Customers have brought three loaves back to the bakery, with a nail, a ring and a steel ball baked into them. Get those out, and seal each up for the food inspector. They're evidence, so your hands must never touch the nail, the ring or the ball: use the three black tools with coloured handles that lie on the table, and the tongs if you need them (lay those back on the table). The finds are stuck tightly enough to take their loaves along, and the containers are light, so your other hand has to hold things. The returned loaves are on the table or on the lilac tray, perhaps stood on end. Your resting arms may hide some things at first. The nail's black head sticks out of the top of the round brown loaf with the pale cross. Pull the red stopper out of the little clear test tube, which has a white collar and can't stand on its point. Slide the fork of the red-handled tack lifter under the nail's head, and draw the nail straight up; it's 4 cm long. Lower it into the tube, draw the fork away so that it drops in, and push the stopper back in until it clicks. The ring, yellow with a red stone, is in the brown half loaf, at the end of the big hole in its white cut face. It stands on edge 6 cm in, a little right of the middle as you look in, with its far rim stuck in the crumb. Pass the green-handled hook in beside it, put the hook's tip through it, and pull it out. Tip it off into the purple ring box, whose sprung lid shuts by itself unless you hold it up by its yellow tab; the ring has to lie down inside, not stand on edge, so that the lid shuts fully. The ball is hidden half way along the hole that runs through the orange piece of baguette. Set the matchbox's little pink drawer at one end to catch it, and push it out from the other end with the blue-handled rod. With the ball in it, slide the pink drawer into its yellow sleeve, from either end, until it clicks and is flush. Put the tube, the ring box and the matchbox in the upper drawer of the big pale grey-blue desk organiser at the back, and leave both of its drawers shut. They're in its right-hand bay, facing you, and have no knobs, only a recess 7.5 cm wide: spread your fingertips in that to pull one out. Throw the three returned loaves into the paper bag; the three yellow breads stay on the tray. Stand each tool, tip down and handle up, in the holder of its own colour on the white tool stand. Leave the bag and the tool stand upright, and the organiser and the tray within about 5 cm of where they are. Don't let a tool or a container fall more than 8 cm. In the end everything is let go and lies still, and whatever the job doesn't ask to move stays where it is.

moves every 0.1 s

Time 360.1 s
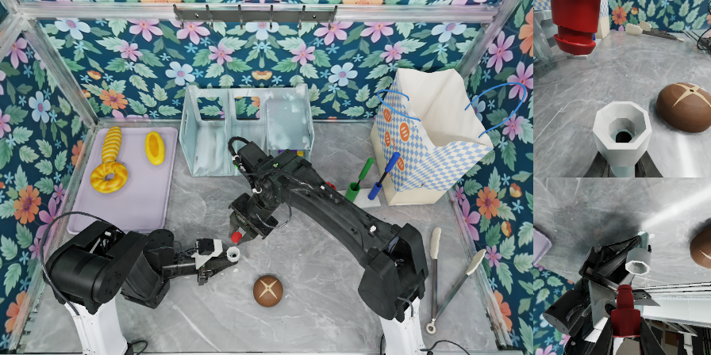C558 R479673319451582470574522437023 L479700317596522520521500402021

R494504485476517491490
R498509487483511493490
R499513491488507495490
R501516492492504497490
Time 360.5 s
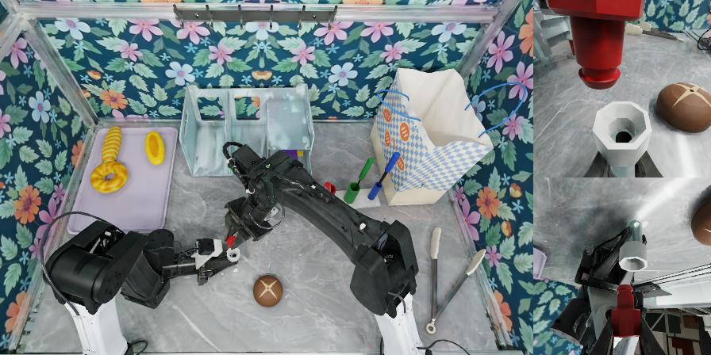C558 R477675317451580465567509426023 L479700317596522520521500402021

R503519492494502497490
R503516493495501498490
R502508495497500499490
R502504495497499499490
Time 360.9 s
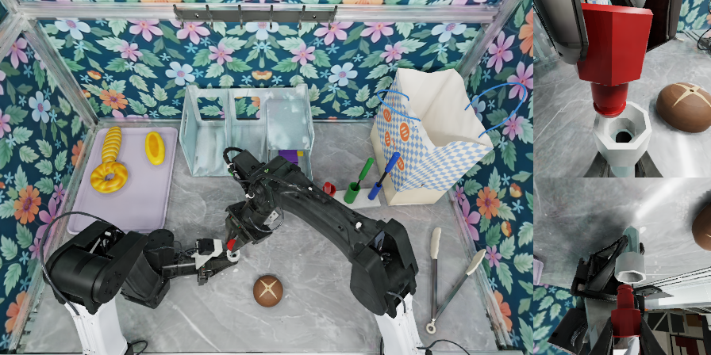C558 R477679317451580465566507425023 L479700317596522520521500402021

R503503494497499498490
R504503493496499498490
R504503493496499498490
R504503494497499498490
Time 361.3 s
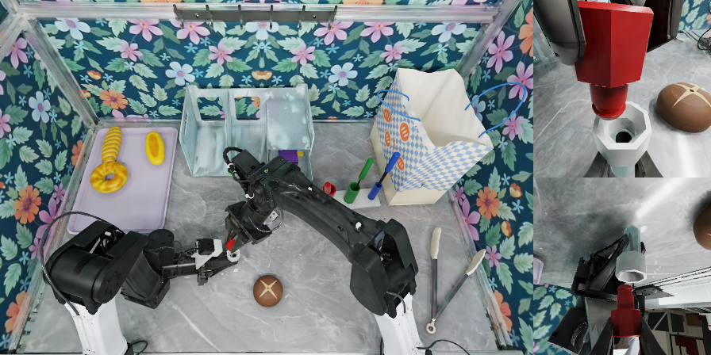C558 R476679316451580465566507425023 L479700317596522520521500402021

R503503495497500498490
R503503496
R502502497
R502502498
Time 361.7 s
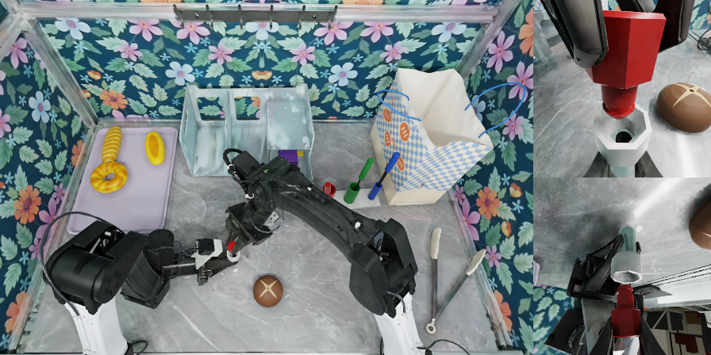C558 R477679316452580463566505425023 L479700317596522520521500402021

R501502499
hold
hold
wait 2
R502503499500499494490
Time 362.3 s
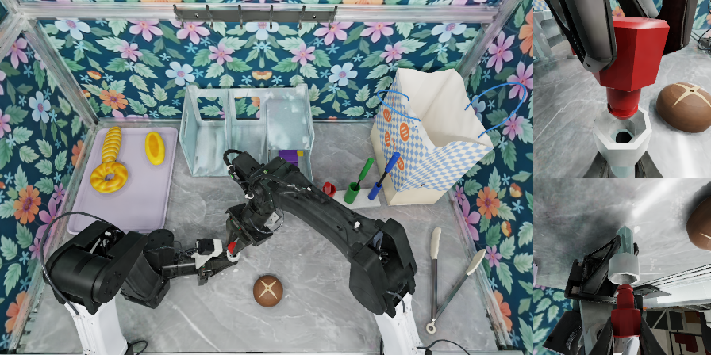C558 R477680315453580462566503425023 L479700317596522520521500402021

R504505497500499488490
R499505500502499490490
R496503504504499494490
R497502506505500498490
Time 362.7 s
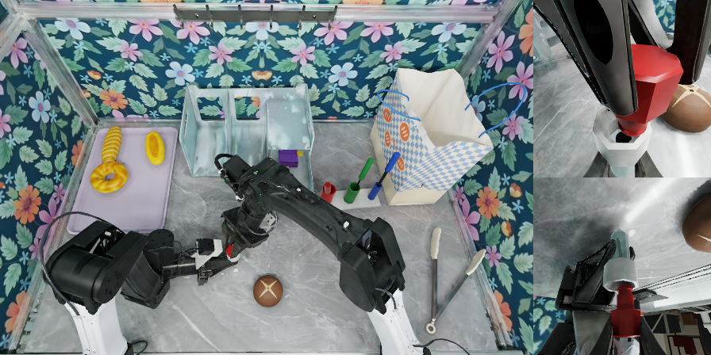C558 R476682314459582461568498426023 L479700317596522520521500402021

R498504506504501499490
R498506506504501500490
R498508506504501500490
R499509505503500500490
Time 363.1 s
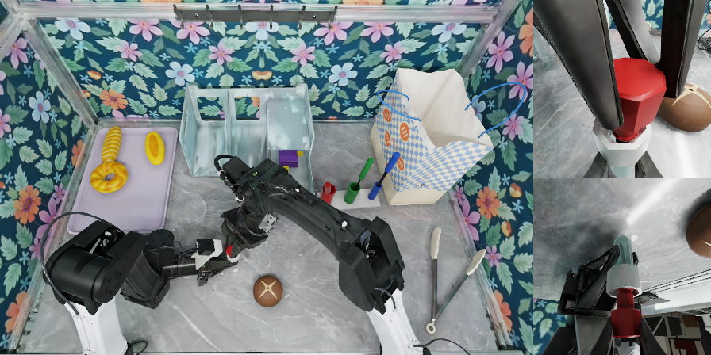C558 R476684315459583462567499426023 L479701316595522520521499402021

R499508504 L500498501
R499509503 L500498502
R498511503 L500497502
R498511503 L501497502
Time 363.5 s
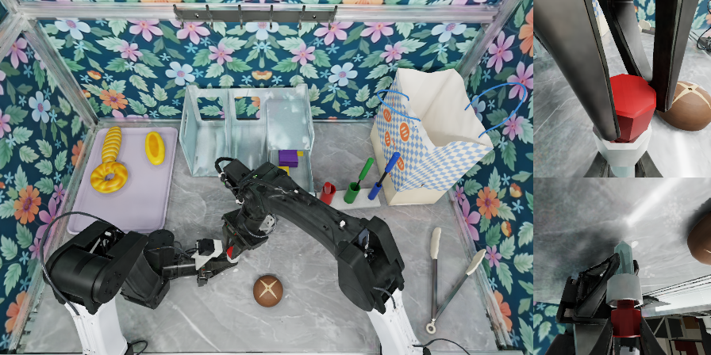C558 R476687315460583462567499426023 L478701316595522520521498402021

R498509503 L501497502
R498509502 L501497502
R498509502502500500490 L500497502
R500509501 L500497502
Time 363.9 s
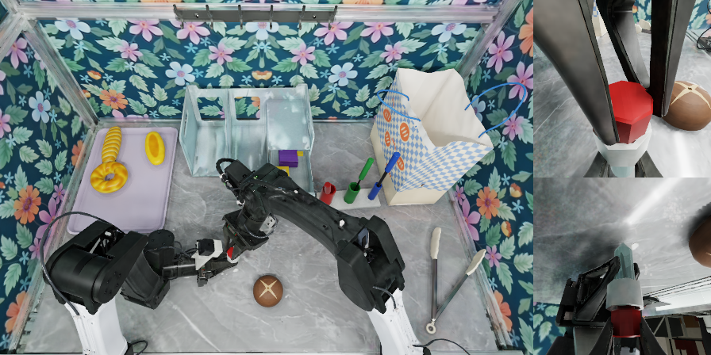C558 R476688315459583462567499426023 L478701316595523520521498402021

R500509500501500498490 L500497502
R500509500 L501497502
R500509500 L501497502
R500506500 L501497502
R501504500 L501497502
R500501500 L501497502
R499499501 L500497502
L500497502
L500497502
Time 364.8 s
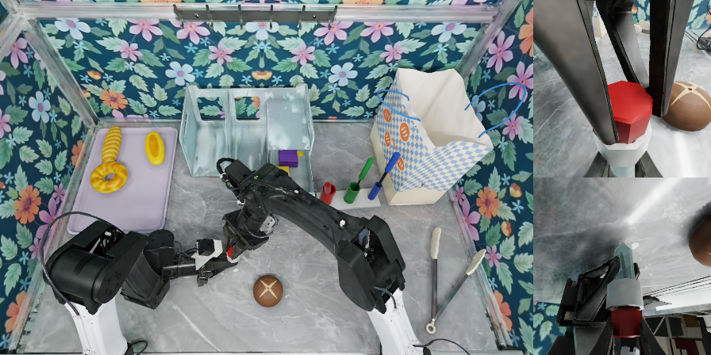C558 R476687315458582462567499426023 L479701316595522520521499402021

L501498501
L500498501
L500499501
hold
